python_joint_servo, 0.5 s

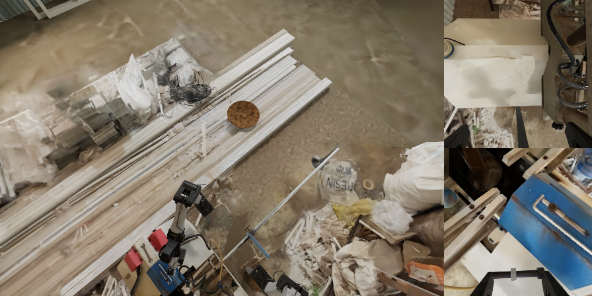R joints 28 90 46 -10 -12 -13, 317 -104 123, 41 45 -80, 71 -71 -4, 48. L joints 13 76 97 -85 7 10, 268 350 366, 46 -2 -89, 0 -100 3, 94. Camera 77 8 1524, -27 -32 -91, -76 65 0
right.servo_j([0.483, 1.569, 0.799, -0.180, -0.210, -0.224])
right.gripper.move(0.048)
left.servo_j([0.230, 1.321, 1.690, -1.476, 0.131, 0.182])
left.gripper.move(0.094)

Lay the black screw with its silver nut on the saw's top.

right.servo_j([0.446, 1.722, 1.102, -0.461, 0.068, 0.092])
right.gripper.move(0.044)
left.gripper.move(0.095)
